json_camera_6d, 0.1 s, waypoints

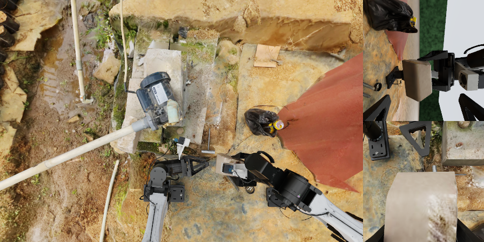R 204 180 703, -45 5 89, 15 -98 13, 71. L 90 164 704, 99 -14 -1, -3 -10 -99, 94. Camera 945, -2 -8 -100
{"right": {"position": [0.204, 0.180, 0.703], "rotation": [-0.879, -0.197, -0.435, 0.154, -0.979, 0.132], "gripper": 0.071}, "left": {"position": [0.090, 0.164, 0.704], "rotation": [-0.134, -0.986, 0.102, -0.027, -0.100, -0.995], "gripper": 0.094}}

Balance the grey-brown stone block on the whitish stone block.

{"right": {"position": [0.198, 0.178, 0.698], "rotation": [-0.863, -0.200, -0.463, 0.155, -0.979, 0.135], "gripper": 0.030}, "left": {"position": [0.089, 0.161, 0.711], "rotation": [-0.165, -0.976, 0.143, -0.024, -0.141, -0.990], "gripper": 0.094}}
